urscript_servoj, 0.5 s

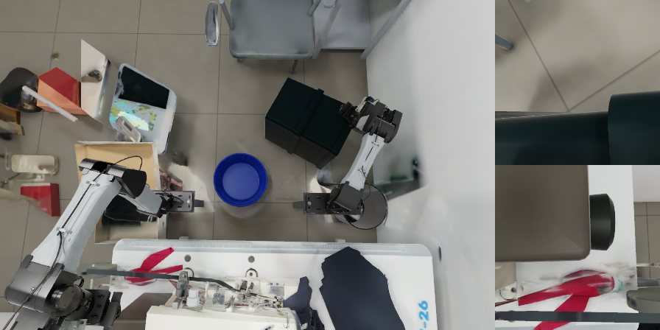R joints -13 76 98 -83 -5 -11, 272 -361 1032, 48 -2 -88, -2 -100 2, 92. L joints 152 178 96 28 -15 14, -479 512 427, -63 3 -78, 47 81 -35, 90. Camera 18 -6 1705, -16 0 -99, -2 100 0
servoj([-0.2335, 1.3298, 1.7061, -1.4562, -0.0874, -0.1995]) # right
rq_move(0) # right
servoj([2.6581, 3.1131, 1.6825, 0.4964, -0.2664, 0.2498]) # left
rq_move(7) # left

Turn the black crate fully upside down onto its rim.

servoj([2.7598, 3.1249, 1.6615, 0.5224, -0.2356, 0.3143]) # left
rq_move(8) # left
